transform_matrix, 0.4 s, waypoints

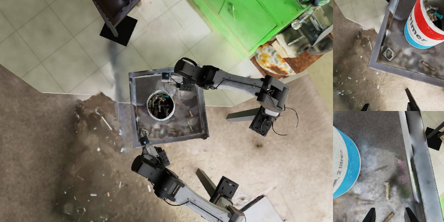R 437 -143 68, 43 21 -88, 44 -90 0, 35. L 385 170 217, 40 -24 -88, -60 -79 -6, 42. Camera 377 57 1426, 3 -5 -100, -87 -49 0
right matrix: 0.789 0.442 0.427 0.437 0.390 -0.897 0.209 -0.143 0.475 0.002 -0.880 0.068; gripper: 0.035
left matrix: 0.686 -0.604 0.405 0.385 -0.557 -0.795 -0.241 0.170 0.467 -0.060 -0.882 0.217; gripper: 0.042

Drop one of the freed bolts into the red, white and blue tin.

right matrix: 0.787 0.457 0.414 0.439 0.402 -0.890 0.217 -0.141 0.467 -0.004 -0.884 0.051
left matrix: 0.695 -0.607 0.387 0.383 -0.560 -0.793 -0.239 0.171 0.451 -0.051 -0.891 0.212
